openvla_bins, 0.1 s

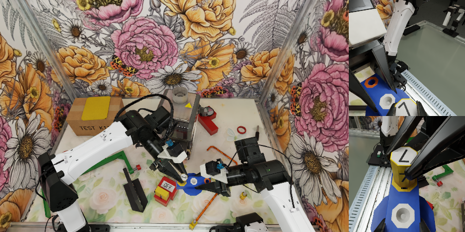R 78 210 621, -91 27 32, -4 -81 59, 32. L 22 182 587, 67 73 -14, -69 54 -48, 22. Camera 883, -1 -64 -77

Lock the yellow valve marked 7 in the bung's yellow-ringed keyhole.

128 128 128 128 128 128 0 128 128 128 128 128 128 0
